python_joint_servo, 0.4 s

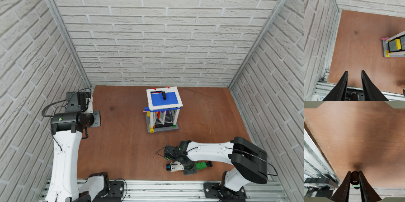R joints 65 95 49 -61 10 -30, 106 -145 30, 2 -32 -95, 100 10 -1, 18. L joints 8 63 79 -73 0 0, 247 340 291, 54 7 -84, 14 -99 1, 28. Camera -121 68 897, 62 0 -78, 1 -100 1
right.servo_j([1.134, 1.655, 0.859, -1.067, 0.168, -0.523])
right.gripper.move(0.018)
left.servo_j([0.144, 1.108, 1.380, -1.276, -0.002, -0.003])
left.gripper.move(0.028)

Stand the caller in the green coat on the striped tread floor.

right.servo_j([1.131, 1.588, 0.940, -1.258, 0.167, -0.525])
right.gripper.move(0.004)
